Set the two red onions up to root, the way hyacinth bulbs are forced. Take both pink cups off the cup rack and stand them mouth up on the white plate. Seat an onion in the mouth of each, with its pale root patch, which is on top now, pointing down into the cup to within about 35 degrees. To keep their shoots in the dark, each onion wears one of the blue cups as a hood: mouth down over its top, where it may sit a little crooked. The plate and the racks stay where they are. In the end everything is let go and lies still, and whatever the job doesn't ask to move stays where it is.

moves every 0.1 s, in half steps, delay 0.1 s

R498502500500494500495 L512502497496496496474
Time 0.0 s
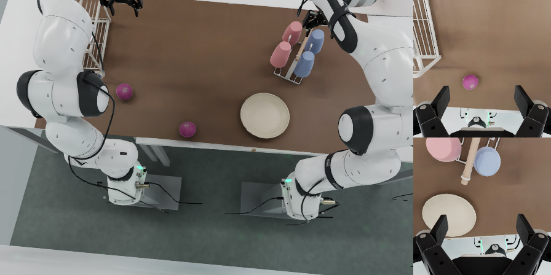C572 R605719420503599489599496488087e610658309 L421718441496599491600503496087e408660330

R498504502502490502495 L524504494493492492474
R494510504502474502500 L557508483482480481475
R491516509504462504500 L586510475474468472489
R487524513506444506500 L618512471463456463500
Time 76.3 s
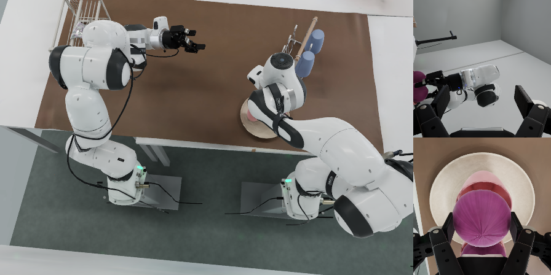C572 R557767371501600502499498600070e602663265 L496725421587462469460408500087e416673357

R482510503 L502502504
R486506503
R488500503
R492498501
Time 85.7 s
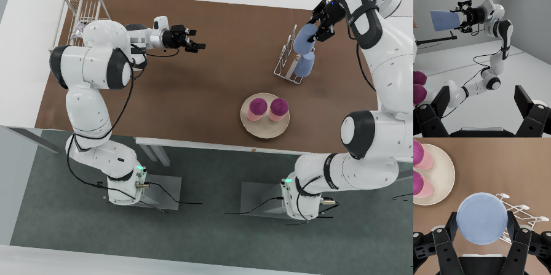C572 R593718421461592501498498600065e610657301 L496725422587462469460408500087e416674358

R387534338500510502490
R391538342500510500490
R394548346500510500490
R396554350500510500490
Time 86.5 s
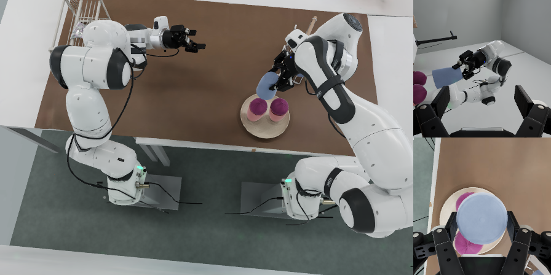C572 R559730379456590498498501600065e607664262 L496725422587462469460408500087e416674358

R483518465504510498490
R495506484502510498490
R500500496502510498490
R500496500500508498490
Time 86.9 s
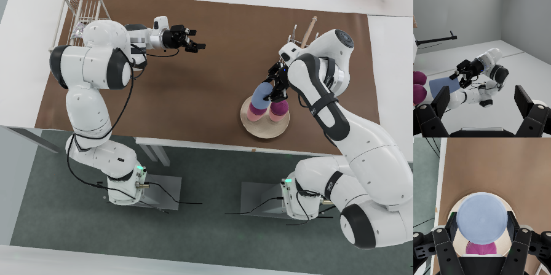C572 R554735371456590499498500600065e608668254 L496725422587462469460408500087e416674358

R500496500500508498490
R500496500500508498490
R500496500502506498490
R500496500
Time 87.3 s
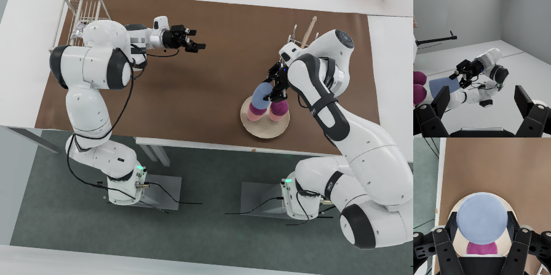C572 R554735371456590500501501600065e608668254 L496725422587462469460408500087e416674358

R502496498
hold
R504500500
R504502500
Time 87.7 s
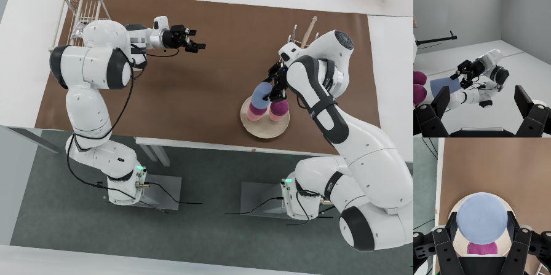C572 R554734371456590501502499600065e608669253 L496725422587462469460408500087e416674358

hold
hold
hold
hold
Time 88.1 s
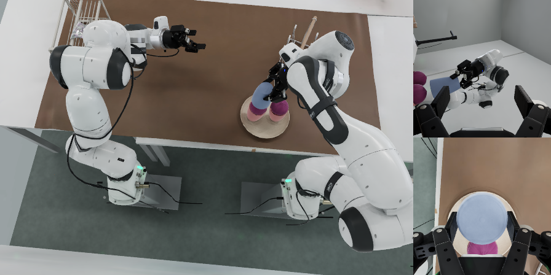C572 R554735371457590502502499600065e607669253 L496725422587462469460408500087e416674358

hold
R500504500
R500510500
R500526500
R500538502
R500548504
R500552504500498502490
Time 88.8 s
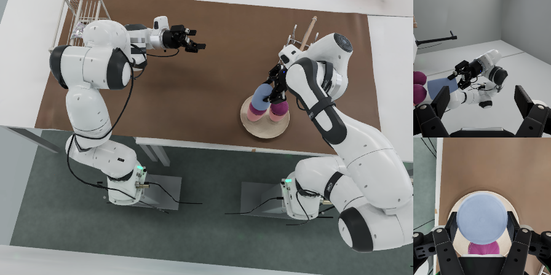C572 R554738371457590501504500600065e607669253 L496725422587462469460408500087e416674358

R500548504
R498540504
R494530504500494502490
R492520505500494502490
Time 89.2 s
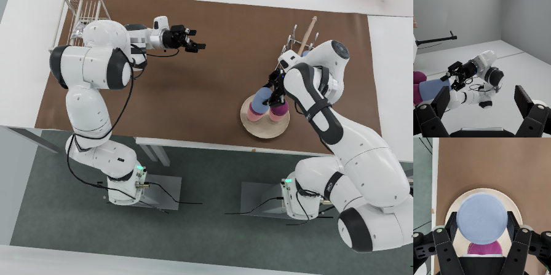C572 R556744371456590502505500600065e607669253 L496725422587462469460408500087e416674358

R490514505500494502490
R490510505500494502490
R490508505500494500490
R490508505500492500490
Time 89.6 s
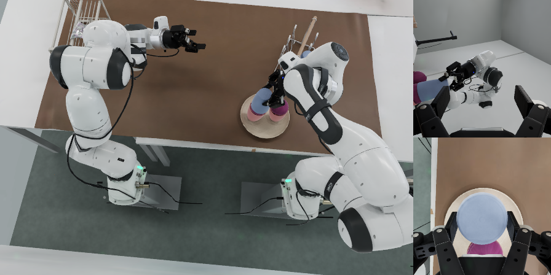C572 R556745371456590502505500600065e607669253 L496725422587462469460408500087e416674358

R490506505500492500490
R492506505500494500490
R494506504
R496504504
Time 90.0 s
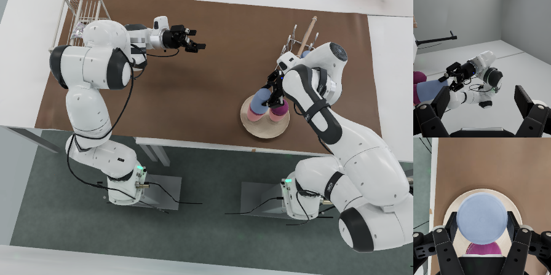C572 R555746371456590502503499600065e607669253 L496725422587462469460408500087e416674358

R498502504
hold
hold
hold
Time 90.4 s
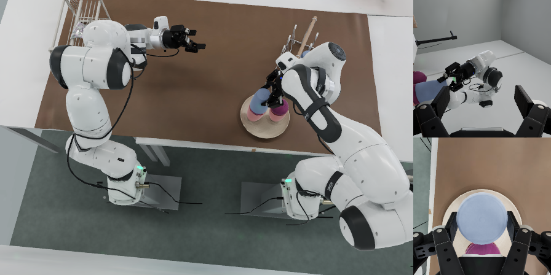C572 R554747371456590502502499600065e607668254 L496725422587462469460408500087e416674358

hold
hold
hold
hold
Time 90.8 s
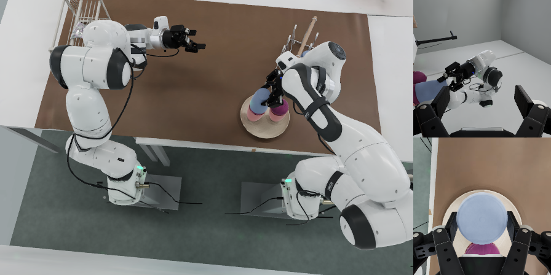C572 R554746372456590501502500600065e608668255 L496725422587462469460408500087e416674358

hold
hold
R502498500500500500518
R504496500500500500518
R504496500500500500518
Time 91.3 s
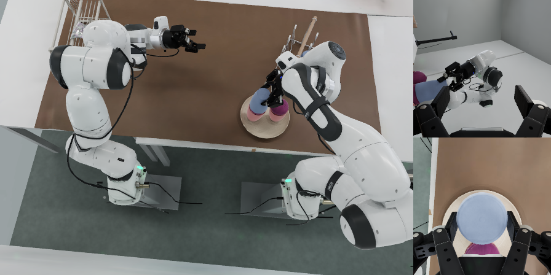C572 R554746372456590501502500600068e608668255 L496725422587462469460408500087e416674358

R504498498500500500511
R506490498
R510482495
R522456496
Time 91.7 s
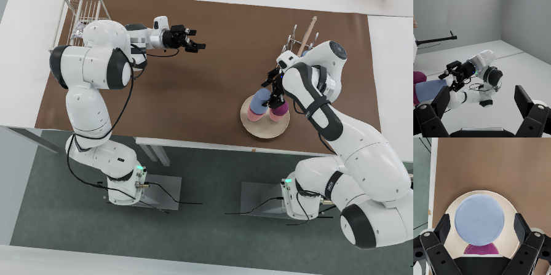C572 R554746372455589501503500600082e608668255 L496725422587462469460408500087e416674358

R534432495
R557426512498508496500
R574428526496516494500
R601462556493530489500
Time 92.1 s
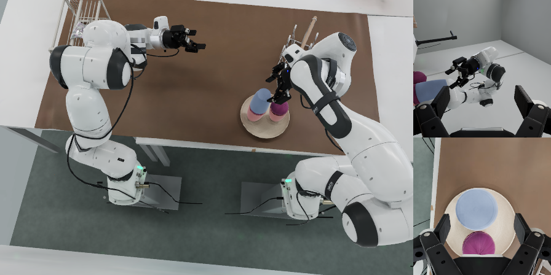C572 R559738374455589501502500600082e608667256 L496725422587462469460408500087e416674358

R615494579489540487500
R626526602483548483500
R630546622479554484500
R633554638479556484500
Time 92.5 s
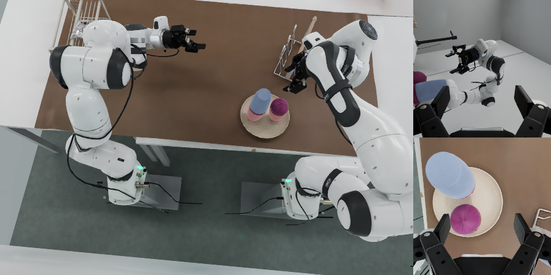C572 R577735385461592506520502598082e606665261 L496725422587462469460408500087e416674358

R632556644481556483500
R630554644481556485500
R628552642481556485500
R615548629483550485500
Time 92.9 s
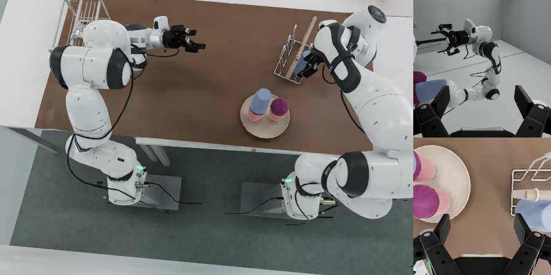C572 R597744404471595507546507589082e605658282 L496725422587462469460408500087e416674358

R602546618485546487500
R572544597489536489500
R550540578493530492500
R522538554496520494500
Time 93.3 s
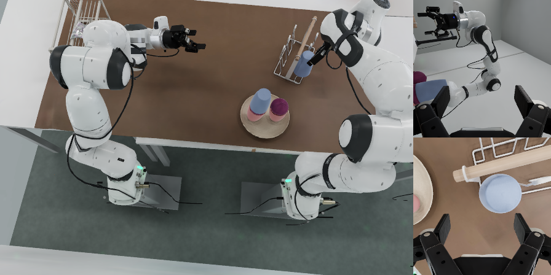C572 R613752420477597505563511577082e609657302 L496725422587462469460408500087e416674358

R503536536498514496500
R492536523500510496500
R483536517502508496500
R481534514502506496500
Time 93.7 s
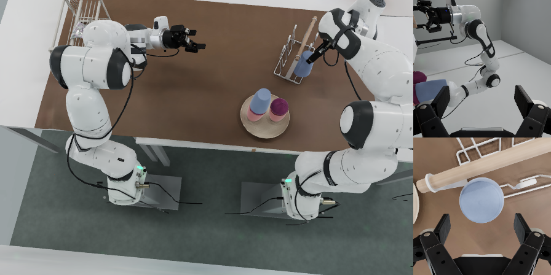C572 R615759426478597505567512573082e611658310 L496725422587462469460408500087e416674358

R479534510502506496500
R482528505502506496500
R486522501502506496500
R490512499502506496500
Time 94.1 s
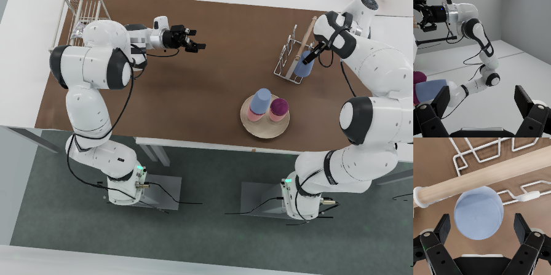C572 R612764428478598505567511573082e612659313 L496725422587462469460408500087e416674358

R494504496502506496500
R494500496502506496500
R494500496502506496500
R494500496502506496500
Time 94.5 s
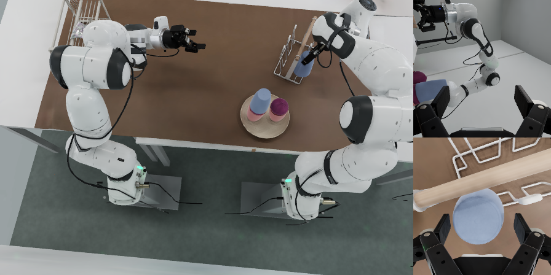C572 R612765428479598505567511573082e612659314 L496725422587462469460408500087e416674358

R496500494502506496500
R498498494
R501496492
R503494492
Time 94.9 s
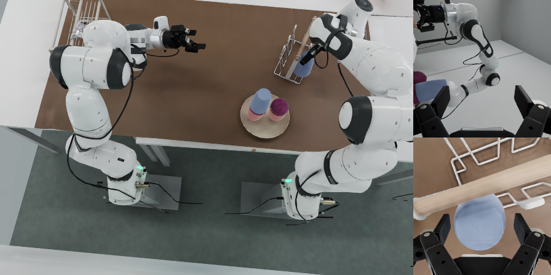C572 R611766429480598505569510572082e611659314 L496725422587462469460408500087e416674358

R505492492
R504492494
R502494496
hold
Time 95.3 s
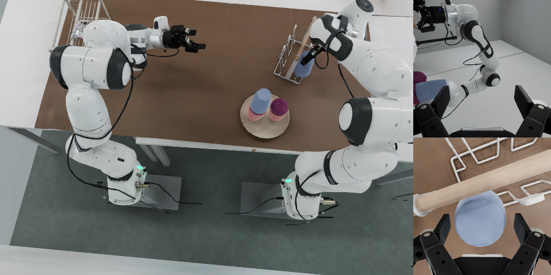C572 R611765428481598506570509571082e611658313 L496725422587462469460408500087e416674358

hold
hold
hold
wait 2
R500500502498500502460
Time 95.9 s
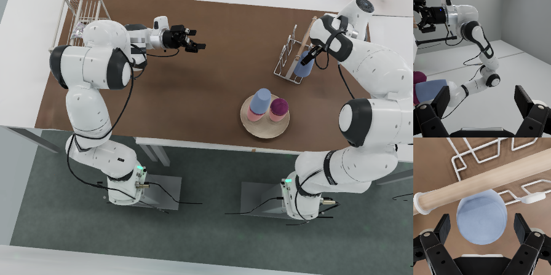C572 R611765427481598506570509571082e611658312 L496725422587462469460408500087e416674358

R500500502498500502460
R500500502498500502460
R498500502498498502460
R498500502498498502460
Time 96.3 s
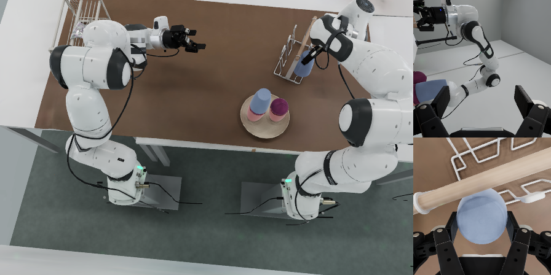C572 R612765427481598506570509571064e611658312 L496725422587462469460408500087e416674358

R498500502498498502460
R498490502
R500478504
R501444510
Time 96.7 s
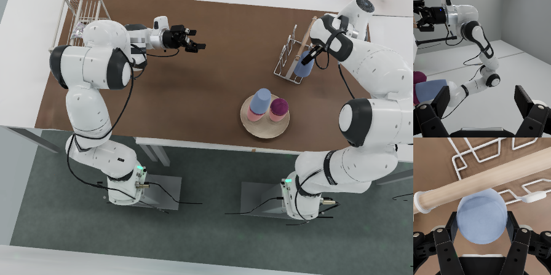C572 R611765427481598506570510571064e611658312 L496725422587462469460408500087e416674358

R503412514
R505376516
R509352513
R509336509
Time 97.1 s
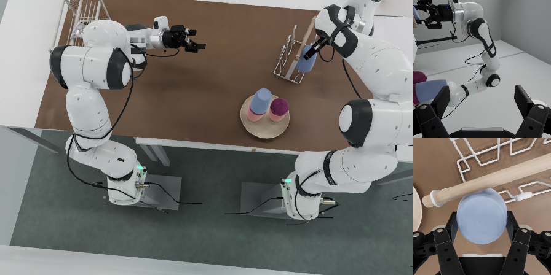C572 R611754429479598504568511572064e611658311 L496725422587462469460408500087e416674358

R507328508
R500334498504500498490
R495344488504496498490
R478386456504484500490
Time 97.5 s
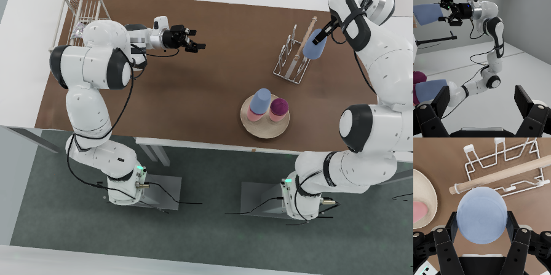C572 R612732430479598505568511572064e610657308 L496725422587462469460408500087e416674358

R462422427506472500490
R437472387508454501490
R416508356512440505490
R402536331515434509490
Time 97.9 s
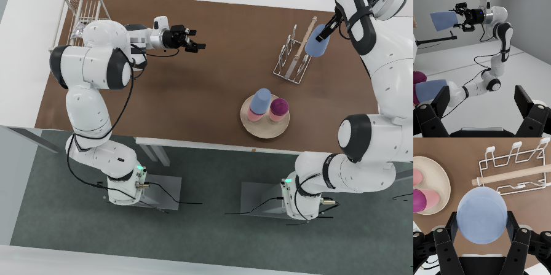C572 R606717420479598503557510582064e608657299 L496725422587462469460408500087e416674358

R397548317515432511490
R399558315517432513490
R400562319519430515490
R409566339519436515490
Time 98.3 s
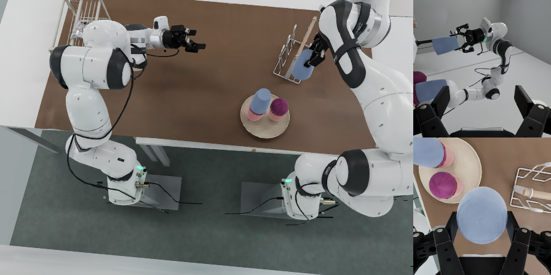C572 R592724396477597497524509597064e605659278 L496725422587462469460408500087e416674358

R416566356519440515490
R436552395519454515490
R452540428517466515490
R469520462515480513490
